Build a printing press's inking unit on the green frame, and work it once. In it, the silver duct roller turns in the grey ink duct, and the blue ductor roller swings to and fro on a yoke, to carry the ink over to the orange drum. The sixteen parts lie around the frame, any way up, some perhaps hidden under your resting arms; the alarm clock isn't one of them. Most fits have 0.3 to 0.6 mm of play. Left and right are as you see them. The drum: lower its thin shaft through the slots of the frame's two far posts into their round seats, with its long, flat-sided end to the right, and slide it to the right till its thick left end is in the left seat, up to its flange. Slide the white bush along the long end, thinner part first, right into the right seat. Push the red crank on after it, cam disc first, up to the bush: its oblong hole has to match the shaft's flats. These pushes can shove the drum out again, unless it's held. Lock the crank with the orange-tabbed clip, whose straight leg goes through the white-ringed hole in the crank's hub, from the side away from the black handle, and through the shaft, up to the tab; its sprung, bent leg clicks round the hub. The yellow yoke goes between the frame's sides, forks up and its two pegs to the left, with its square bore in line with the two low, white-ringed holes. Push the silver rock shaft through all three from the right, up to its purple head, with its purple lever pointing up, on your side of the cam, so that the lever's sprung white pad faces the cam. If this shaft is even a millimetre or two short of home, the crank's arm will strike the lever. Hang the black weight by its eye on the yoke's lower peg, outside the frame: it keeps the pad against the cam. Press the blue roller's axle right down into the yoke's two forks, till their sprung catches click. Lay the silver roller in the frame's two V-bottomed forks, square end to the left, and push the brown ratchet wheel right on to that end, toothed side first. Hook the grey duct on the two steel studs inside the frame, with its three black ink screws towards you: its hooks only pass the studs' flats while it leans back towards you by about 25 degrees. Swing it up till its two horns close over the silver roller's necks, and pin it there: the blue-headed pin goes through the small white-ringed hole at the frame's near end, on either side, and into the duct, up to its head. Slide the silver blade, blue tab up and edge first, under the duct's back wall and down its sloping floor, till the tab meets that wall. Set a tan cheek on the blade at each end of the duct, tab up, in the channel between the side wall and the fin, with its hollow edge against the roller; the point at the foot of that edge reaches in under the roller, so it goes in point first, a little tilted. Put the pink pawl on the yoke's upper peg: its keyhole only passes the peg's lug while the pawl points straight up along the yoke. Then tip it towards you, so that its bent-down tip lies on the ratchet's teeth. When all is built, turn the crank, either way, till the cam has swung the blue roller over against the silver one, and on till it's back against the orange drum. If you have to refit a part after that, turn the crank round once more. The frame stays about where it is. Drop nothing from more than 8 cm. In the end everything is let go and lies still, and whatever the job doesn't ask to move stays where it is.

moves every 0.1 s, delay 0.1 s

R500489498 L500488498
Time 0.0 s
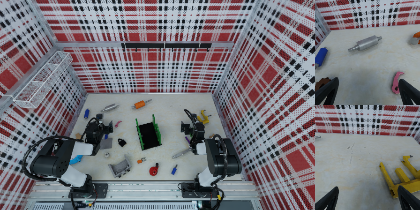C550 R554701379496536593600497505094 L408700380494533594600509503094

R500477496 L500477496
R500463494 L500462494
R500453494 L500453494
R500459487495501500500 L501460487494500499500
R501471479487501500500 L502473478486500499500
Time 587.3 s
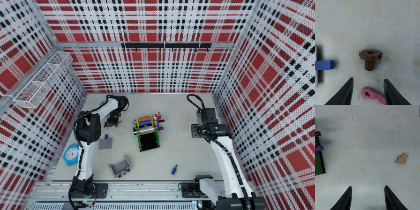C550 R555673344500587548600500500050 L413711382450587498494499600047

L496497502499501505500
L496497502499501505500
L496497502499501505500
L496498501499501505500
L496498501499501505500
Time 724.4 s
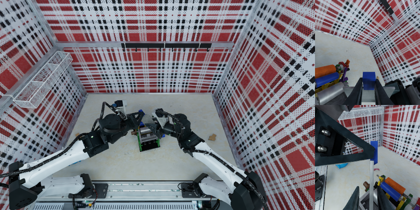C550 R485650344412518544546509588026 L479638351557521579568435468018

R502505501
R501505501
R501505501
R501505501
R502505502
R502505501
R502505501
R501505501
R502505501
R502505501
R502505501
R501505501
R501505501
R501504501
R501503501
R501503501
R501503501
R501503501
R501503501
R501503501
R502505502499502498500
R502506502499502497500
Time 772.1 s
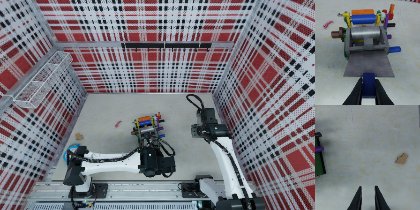C550 R555672344501587549600499500019 L489676323493564576599496513018

L493502497496500501490
L492502497496499502490
L490502497496499502490
L489502497496498503490
L489503498496497504490
L491503498496496505490
L492503499496495505490
L493503500496495506490
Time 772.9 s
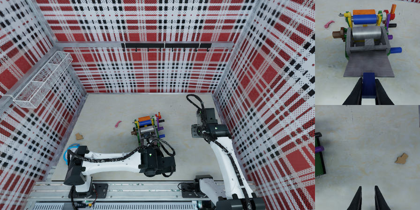C550 R555672344501587549600499500019 L488676323491565576599497515018

L493503500496495506490
L493504501497495505490
L493504501497495505490
L494504502497496504490
L494503502497496504490
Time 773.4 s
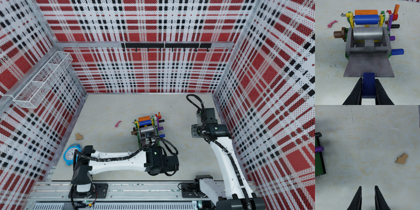C550 R555672344501587549600499500019 L489677325486564575598499520018

L495503502498496503490
L495503502498496503490
L496503503498496503490
L496502503498497502490
L496501501498497502490
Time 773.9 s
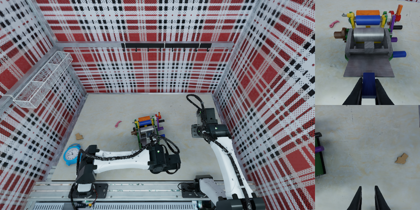C550 R555672344501587549600499500019 L489678326482564575597501523018

L496500499498498501490
L496500499
L496500499
L496500499
L496500499
L496500499
L496500499
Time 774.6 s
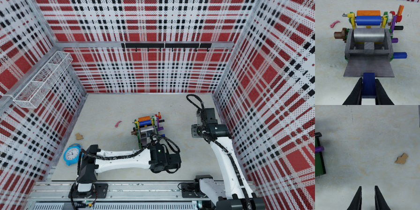C550 R555672344501587549600499500019 L489678327481564574597501524018

L496500498
L496500498
L496500498
L496501498
L496501498
L496501498
L496501498
L496501498
L496501498
L496501498
L496501498
L497501498
L497501498
L497501499
L497500499
L497500498
L497501498
L497501500
L498502501500500501490
L499503502
L500503503
L500505505501500500490
L499506507502501500490
L499508509
L498508510502500500490
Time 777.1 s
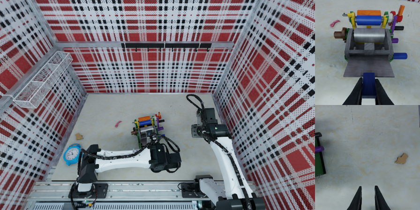C550 R555672344501587549600499500019 L489679327481563575597501524018

L500500500500500500490
L500500500
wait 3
L501500500
hold
L501501501
L502501502
L501502503
L501502504
L501503504
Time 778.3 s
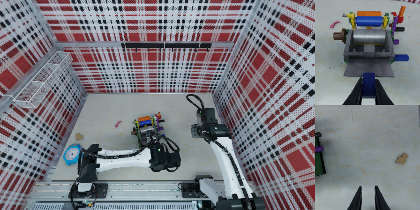C550 R555672344501587549600499500019 L489679328481563575597500525018

L500503505
L500504507
L499504507
L500504506
L500503505
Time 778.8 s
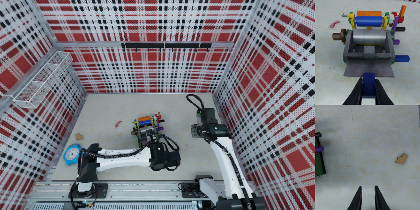C550 R555672344501587549600499500019 L489680329480564575597501525018

L500503504
L500503504
L500503503
L500503503
L500503503
L500503503
L500503503
L500503503
L500502502
hold
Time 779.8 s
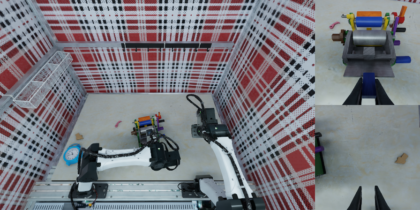C550 R555672344501587549600499500019 L489681330480563575597501525018

hold
hold
hold
hold
hold
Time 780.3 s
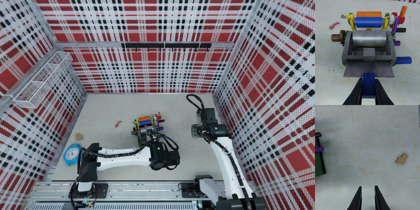C550 R555672344501587549600499500019 L489681331480563575597501524018

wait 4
L500501502
L500502504
L499503506
L499505508500501500490
L499506510
L499506510
L499506510
